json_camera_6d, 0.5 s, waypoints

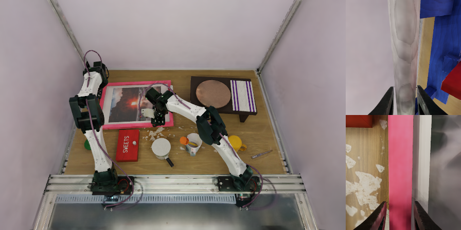R -102 46 1033, -33 52 79, -5 -84 54, 21. L -479 -98 1025, -70 38 60, 71 33 62, 16. Camera 950, 0 -51 -86
{"right": {"position": [-0.102, 0.046, 1.033], "rotation": [-0.941, -0.137, -0.308, -0.053, -0.842, 0.537], "gripper": 0.021}, "left": {"position": [-0.479, -0.098, 1.025], "rotation": [-0.041, -0.863, 0.504, 0.711, 0.330, 0.621], "gripper": 0.016}}

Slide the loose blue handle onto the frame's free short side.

{"right": {"position": [-0.106, 0.042, 1.028], "rotation": [-0.931, -0.162, -0.326, -0.045, -0.838, 0.545], "gripper": 0.010}, "left": {"position": [-0.482, -0.089, 1.041], "rotation": [-0.042, -0.842, 0.538, 0.706, 0.356, 0.612], "gripper": 0.000}}
